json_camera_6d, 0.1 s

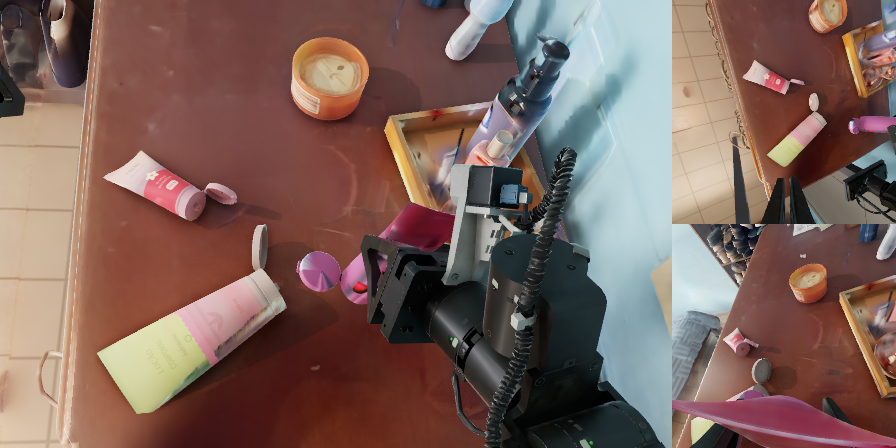R 55 21 617, -41 -49 77, 86 7 50, 55. L -230 -86 502, 27 18 95, 96 0 -27, 4. Camera 699, 15 -48 -86
{"right": {"position": [0.055, 0.021, 0.617], "rotation": [0.299, -0.869, -0.393, 0.861, 0.068, 0.505], "gripper": 0.055}, "left": {"position": [-0.230, -0.086, 0.502], "rotation": [0.047, -0.984, 0.173, 0.962, -0.002, -0.272], "gripper": 0.004}}

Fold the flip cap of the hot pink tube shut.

{"right": {"position": [0.058, -0.017, 0.577], "rotation": [0.478, -0.787, -0.391, 0.753, 0.138, 0.644], "gripper": 0.043}, "left": {"position": [-0.181, -0.088, 0.506], "rotation": [0.068, -0.970, 0.234, 0.900, -0.042, -0.433], "gripper": 0.000}}
